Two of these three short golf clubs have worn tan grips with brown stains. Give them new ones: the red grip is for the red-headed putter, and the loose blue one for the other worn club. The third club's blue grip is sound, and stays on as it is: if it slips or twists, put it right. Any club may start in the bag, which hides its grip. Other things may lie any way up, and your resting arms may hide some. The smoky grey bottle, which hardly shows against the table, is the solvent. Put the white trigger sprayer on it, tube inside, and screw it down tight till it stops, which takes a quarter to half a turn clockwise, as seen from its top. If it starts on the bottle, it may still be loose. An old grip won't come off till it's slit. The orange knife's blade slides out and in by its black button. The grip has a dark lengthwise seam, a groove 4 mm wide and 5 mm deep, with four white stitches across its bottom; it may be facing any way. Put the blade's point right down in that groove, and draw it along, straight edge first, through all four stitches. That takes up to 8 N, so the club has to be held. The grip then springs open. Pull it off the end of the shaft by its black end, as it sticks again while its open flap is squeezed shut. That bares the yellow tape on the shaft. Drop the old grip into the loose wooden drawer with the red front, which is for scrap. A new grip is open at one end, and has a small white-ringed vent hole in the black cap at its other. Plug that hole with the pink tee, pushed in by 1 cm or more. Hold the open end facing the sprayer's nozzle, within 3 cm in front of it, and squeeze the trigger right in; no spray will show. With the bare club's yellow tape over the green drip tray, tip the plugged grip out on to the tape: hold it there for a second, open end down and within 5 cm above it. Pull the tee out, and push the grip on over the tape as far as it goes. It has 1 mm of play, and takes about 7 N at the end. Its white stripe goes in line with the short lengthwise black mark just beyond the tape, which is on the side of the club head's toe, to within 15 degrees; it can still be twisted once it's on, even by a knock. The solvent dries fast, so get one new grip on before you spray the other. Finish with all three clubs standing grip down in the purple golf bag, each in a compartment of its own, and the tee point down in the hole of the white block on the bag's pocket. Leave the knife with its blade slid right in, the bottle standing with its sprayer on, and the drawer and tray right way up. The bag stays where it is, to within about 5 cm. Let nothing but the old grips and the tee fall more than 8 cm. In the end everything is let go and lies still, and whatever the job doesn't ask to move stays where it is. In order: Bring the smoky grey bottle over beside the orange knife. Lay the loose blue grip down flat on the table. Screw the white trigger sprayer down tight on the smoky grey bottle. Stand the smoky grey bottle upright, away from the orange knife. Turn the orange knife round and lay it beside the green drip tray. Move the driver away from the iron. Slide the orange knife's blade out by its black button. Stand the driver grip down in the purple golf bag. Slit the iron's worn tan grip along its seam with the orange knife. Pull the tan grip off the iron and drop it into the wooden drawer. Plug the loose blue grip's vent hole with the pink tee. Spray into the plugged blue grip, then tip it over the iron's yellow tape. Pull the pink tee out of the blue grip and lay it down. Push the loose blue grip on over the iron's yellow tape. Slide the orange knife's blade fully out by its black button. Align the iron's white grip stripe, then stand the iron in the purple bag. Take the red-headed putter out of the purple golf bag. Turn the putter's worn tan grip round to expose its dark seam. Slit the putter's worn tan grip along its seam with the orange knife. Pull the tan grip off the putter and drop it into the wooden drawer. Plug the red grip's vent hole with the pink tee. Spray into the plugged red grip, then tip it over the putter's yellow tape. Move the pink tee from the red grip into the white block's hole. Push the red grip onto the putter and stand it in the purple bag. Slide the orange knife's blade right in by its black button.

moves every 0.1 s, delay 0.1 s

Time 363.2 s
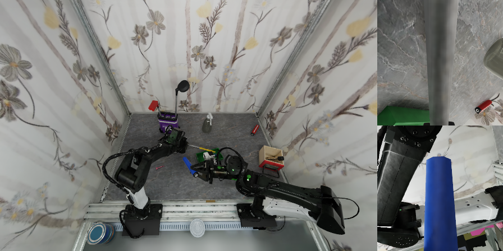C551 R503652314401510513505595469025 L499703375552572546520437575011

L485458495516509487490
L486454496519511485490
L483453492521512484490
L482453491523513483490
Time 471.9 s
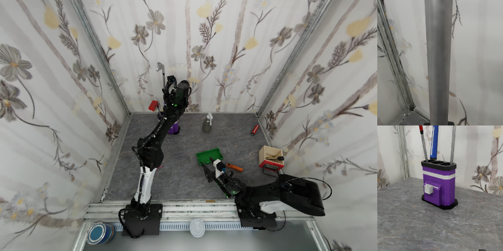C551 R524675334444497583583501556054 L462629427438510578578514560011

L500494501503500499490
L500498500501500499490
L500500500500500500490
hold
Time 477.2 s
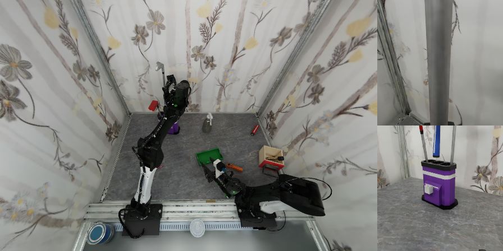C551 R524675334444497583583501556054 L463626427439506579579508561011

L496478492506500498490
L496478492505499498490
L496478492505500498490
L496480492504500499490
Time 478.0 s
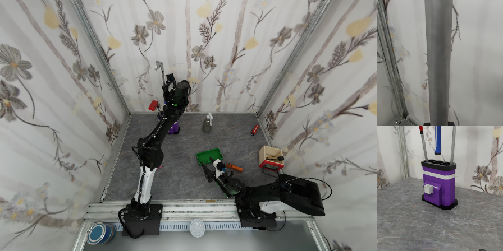C551 R524675334444497583583501556054 L462624427439505579579505561011

L497485492
L496485492
L496485492
L497485492
L497485492
L496485492
L497485492
L497485492
L497485492
L497485492
L496485492
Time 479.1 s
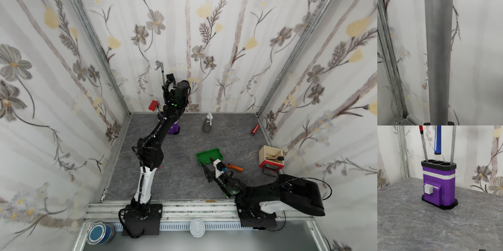C551 R524675334444497583583501556054 L462624427439505579579505561011

L496485492
L497486493
L497487493
L497487493
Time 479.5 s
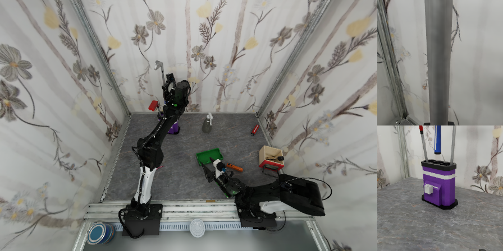C551 R524675334444497583583501556054 L462624427439505579579505561011

L497487493
L497487493
L497487493
L497487493
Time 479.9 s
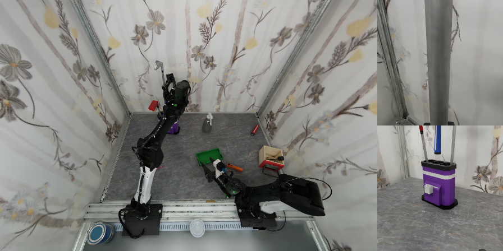C551 R524675334444497583583501556054 L462623427439504579579505561011

L497488494
L498493496
hold
L500503501
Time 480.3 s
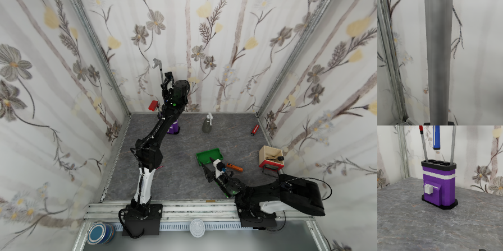C551 R524675334444497583583501556054 L461619425438503579579502562011

L501505502
L501505502
L500513502499501500490
L500521502499503499490
L500527503499504498490
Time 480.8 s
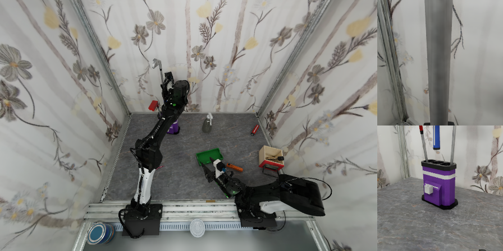C551 R524675334444497583583501556054 L461621425438504579579504562011

L501527505500506497490
L503528506502505496490
L505530505503504496490
L506533505503503496490
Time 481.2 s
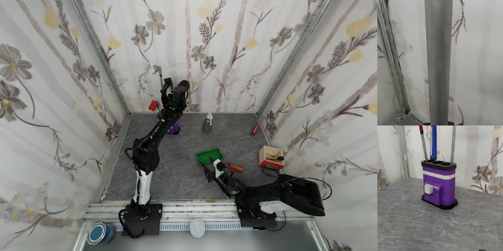C551 R524675334444497583583501556054 L460631424440506580580506560011

L506535505503503497490
L506546505502503497490
L507560508499503499490
L509562512496503500490
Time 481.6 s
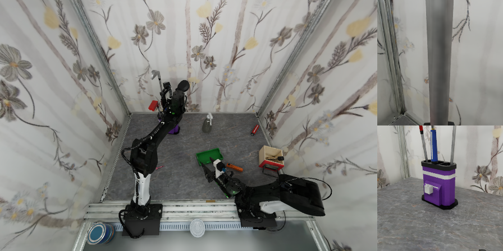C551 R524675334444497583583501556054 L458631421439500579579497561011

L511576516492504501490
L513576518489505502490
L512572518487505503490
L510565515490504503490
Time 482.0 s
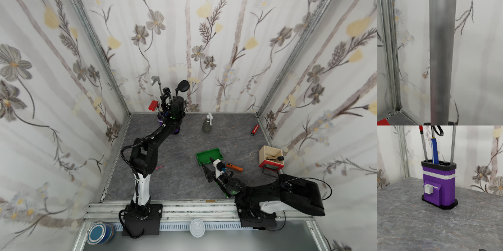C551 R524675334444497583583501556054 L459643423440502580580497560011

L508548510494503501490
L507550509495502501490
L507553509495502501490
L507555509495502501490
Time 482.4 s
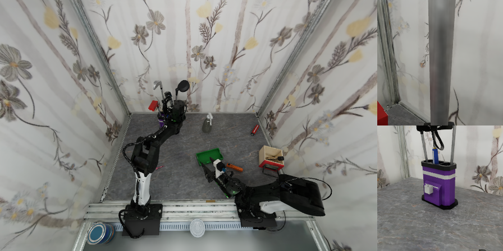C551 R524675334444497583583501556054 L460649423441502581581497559011

L507553509495502501490
L507549508495502501490
L506545508496502501490
L506540507496502501490
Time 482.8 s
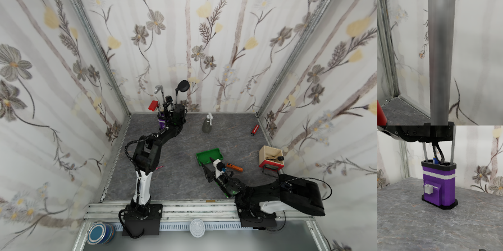C551 R524675334444497583583501556054 L460656424441503581581498559011

L506539507496502501490
L506539507496502501490
L506537506496502501490
L506538506495502502490
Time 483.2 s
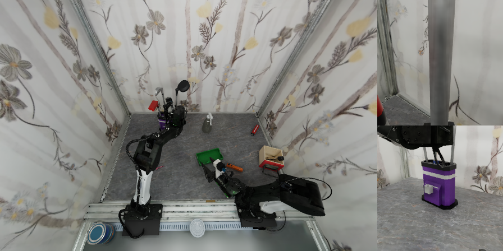C551 R524675334444497583583501556054 L460659424441503581581497559011

L506537506495502502490
L506537506495502502490
L506538506495502502490
L505538506494502502490
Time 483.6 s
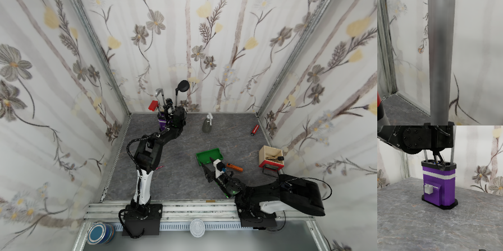C551 R524675334444497583583501556054 L460660424441502581581497559011

L506539506494502502490
L505536505494502502490
L505535505494502502490
L505533505494502502490
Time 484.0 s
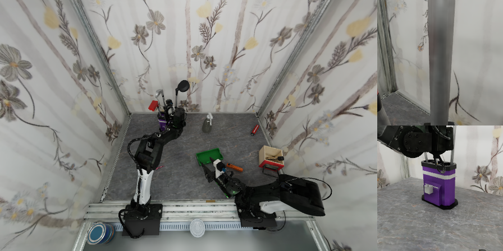C551 R524675334444497583583501556054 L460662424441503581581497559011

L505532506495502502490
L505532506495502502490
L505532506495502502490
L505533505494502502490
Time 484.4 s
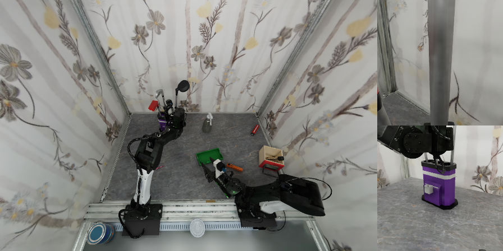C551 R524675334444497583583501556054 L460662424441502581581496559011

L505533505494502502490
L505533505494502502490
L505533505494502502490
L505532505494502502490
L505532505494502502490
L505529505494501502490
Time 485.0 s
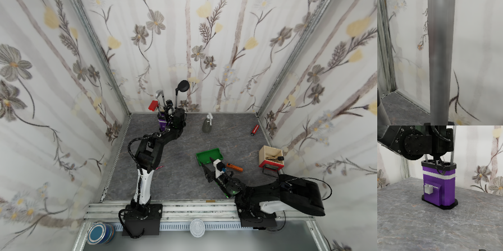C551 R524675334444497583583501556054 L460664424441503581581498559011

L505522504495501502490
L505519504496502501490
L505518503496502501490
L505518503496502501490
L505518503496502501490
L504518503496502501490
L504518503496502501490
L504518503497501501490
L504517503497501501490
L504516503497501501490
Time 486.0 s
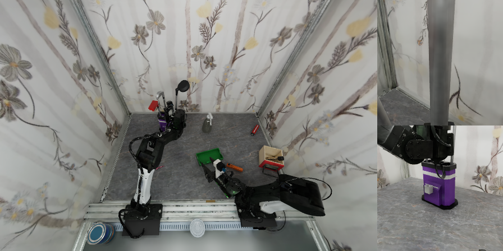C551 R524675334444497583583501556054 L460666425441504581581499559011

L504514502497501501490
L504512502
L504512502497501501490
L504512502498502501490
L504512502498502501490
L504512502497502501490
L504512502
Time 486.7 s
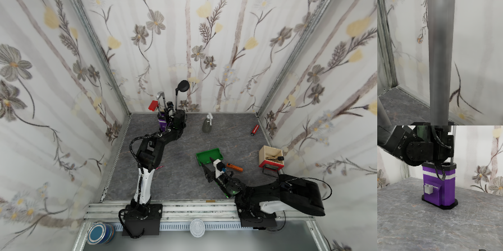C551 R524675334444497583583501556054 L460667425441504581581499559011

L504511502
L504511502
L504511502
L504511502
L504511502
L503511502
L502510502
L501507501
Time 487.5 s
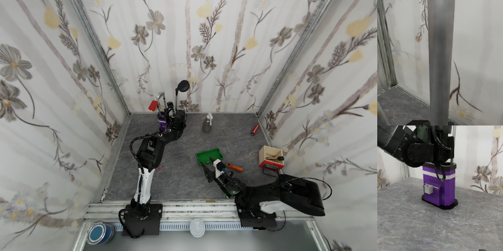C551 R524675334444497583583501556054 L461669425442505581581501558011

L501504500
L501503500
L501503500
L501503500
L501503500
L501503500
L500503500500499500540
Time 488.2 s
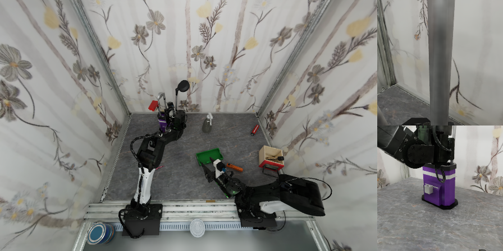C551 R524675334444497583583501556054 L461669425442505581582501558011

L500502500500499500540
L500502500500500500538
L500502500500500500511
L500502500500500500506
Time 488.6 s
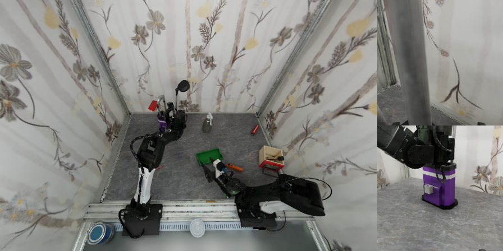C551 R524675334444497583583501556054 L461669425442505581582501558059

L500502500
L500503500
L500503500
L508500488
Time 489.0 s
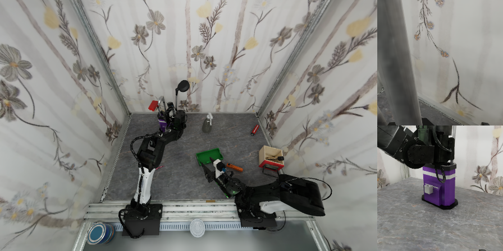C551 R524675334444497583583501556054 L461669425442505581582501558060

L517497476
L522494467500500499500
L520477465505503494500
L512461468510505490500
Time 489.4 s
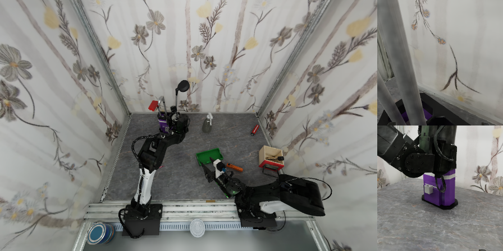C551 R524675334444497583583501556054 L468674419445508583584504554060

L501455475514508485500
L496456482515511483500
L498460485516514481500
L499462486515516481500
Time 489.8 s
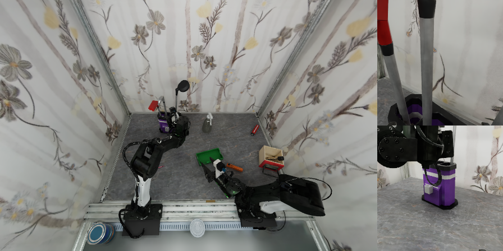C551 R524675334444497583583501556054 L469663412454505589588487546060

L499462485515517480500
L501461483516518480500
L502463483515519481500
L504467483513520483500
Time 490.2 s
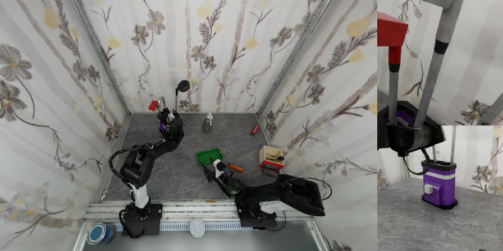C551 R524675334444497583583501556054 L469655407469500595590467529060

L507475486510521488500
L509480487508521491500
L512489491506521497500
L513495493504521500500
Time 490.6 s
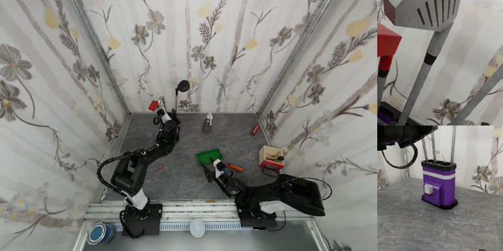C551 R524675334444497583583501556054 L471652403487497599590458511060

L515502496502521506500
L516507498501521510500
L516510499501521514500
L514515500501521516500
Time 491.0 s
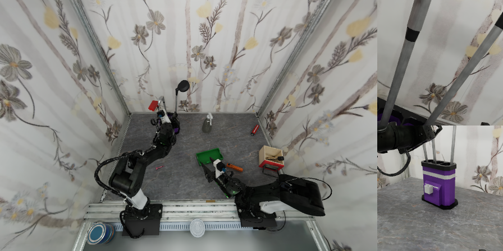C551 R524675334444497583583501556054 L474657404506499600593464494060

L507522502500518518500
L502529504500516520500
L490532506500511520500
L481530507502507520500
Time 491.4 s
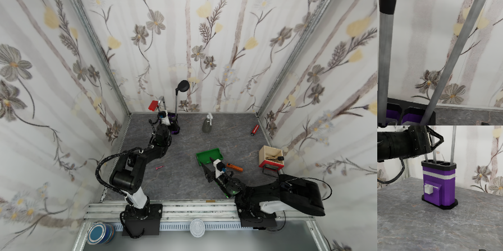C551 R524675334444497583583501556054 L473666405520504598596480481060

L482520505504504516500
L478515505505502515500
L474513505505500515500
L466515506505498515500
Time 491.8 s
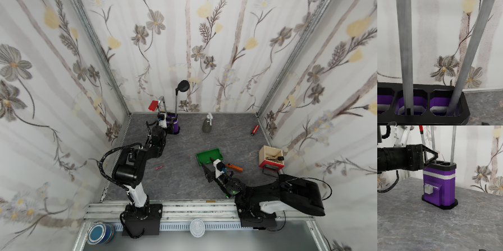C551 R524675334444497583583501556054 L465674407521507598598494479060

L474511504504498512500
L475513503504499510500
L473513503504500510500
L465517505504500510500
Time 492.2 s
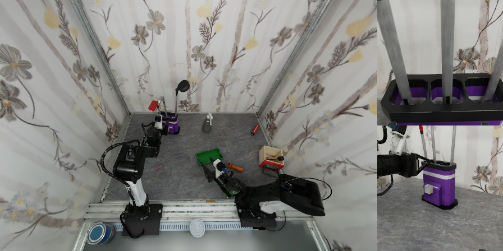C551 R524675334444497583583501556054 L456680409517507598598505482060

L472514503503500507500
L476512501504502505500
L476512500504504504500
L470516501504505503500
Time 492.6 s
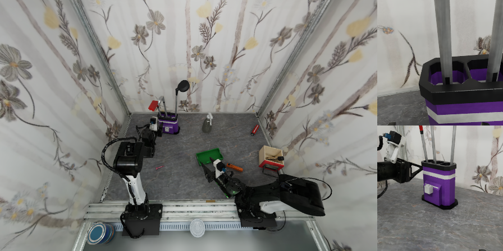C551 R524675334444497583583501556054 L446686411516508598598510483060

L467514502505507501500
L474506504507512499500
L489489508510517496500
L499474511513520495500
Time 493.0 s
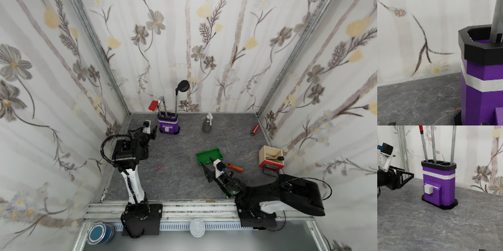C551 R524675334444497583583501556054 L434694412521507598597509479060

L510464510513524493500
L515462508512526492500
L515464505509528493500
L515468502507529494500
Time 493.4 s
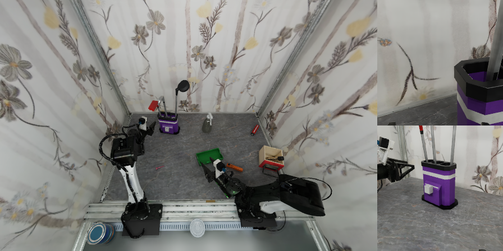C551 R524675334444497583583501556054 L436684417542493591591507459060

L513472497504529495480
L512476494503529497480
L509481490500529499489
L507484488499530501500
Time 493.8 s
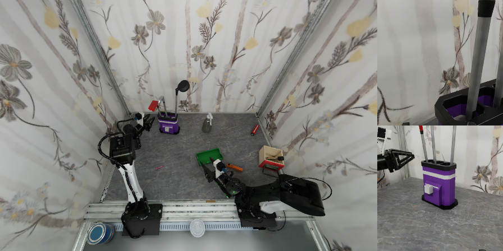C551 R524675334444497583583501556054 L439675417564486575577507436041

L504491487497525502500
L503496488497520502500
L502500489496515502500
L501501491496511502500
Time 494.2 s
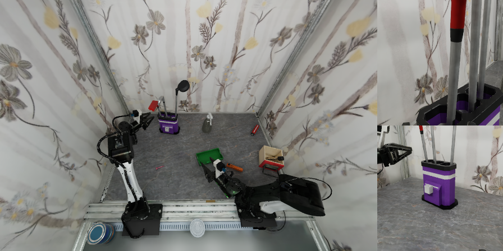C551 R524675334444497583583501556054 L440672414579488560561509421041

L499500494496508502500
L497499496497507501500
L496498498498505501500
L496500499498504500500
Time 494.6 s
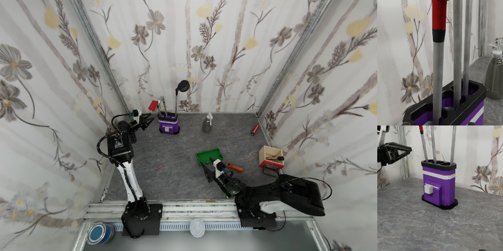C551 R524675334444497583583501556054 L440671413584490553554510416041

L496502499497502500500
L495501500
L495500501
L495500502
